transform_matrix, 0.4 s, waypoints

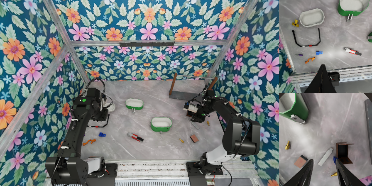R 302 -301 98, 15 26 -95, 90 -43 3, 56. L 252 294 205, 25 -5 -97, -17 -99 0, 0. Camera -114 71 888, 63 0 -78, -2 -100 -1
right matrix: 0.403 0.902 0.155 0.302 0.863 -0.431 0.265 -0.301 0.306 0.027 -0.952 0.098; gripper: 0.056
left matrix: 0.953 -0.172 0.250 0.252 -0.166 -0.985 -0.046 0.294 0.254 0.003 -0.967 0.205; gripper: 0.000

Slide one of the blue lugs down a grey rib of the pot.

right matrix: 0.439 0.871 0.219 0.305 0.785 -0.491 0.379 -0.363 0.437 0.005 -0.899 0.083; gripper: 0.048
left matrix: 0.953 -0.172 0.251 0.252 -0.166 -0.985 -0.046 0.294 0.255 0.003 -0.967 0.205
